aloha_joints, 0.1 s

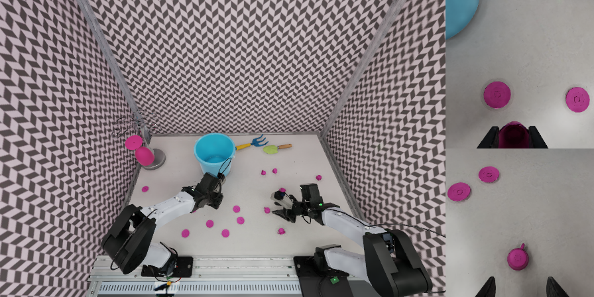R joints 9 70 22 -11 -38 -46, 223 -163 57, 29 67 -68, 92 -40 -1, 44. L joints -35 82 42 -18 1 -5, 273 108 72, 40 -33 -86, -53 -85 7, 25. Camera -102 65 887, 64 2 -77, 0 -100 -2
[-0.606, 1.432, 0.731, -0.315, 0.023, -0.079, 0.27, 0.157, 1.222, 0.380, -0.188, -0.669, -0.810, 0.48]

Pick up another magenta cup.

[-0.586, 1.413, 0.677, -0.266, -0.021, -0.048, 0.20, 0.156, 1.214, 0.381, -0.204, -0.673, -0.811, 0.49]
